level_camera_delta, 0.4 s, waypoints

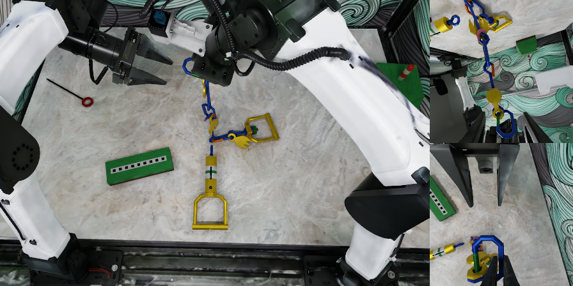R -30 401 358, -38 82 42, 29 -33 90, 6. L -116 456 376, 89 44 -12, 25 -26 93, 42. Camera 698, -2 91 42, 100 2 0

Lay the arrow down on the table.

R503498502500500502494 L459551531510498525501
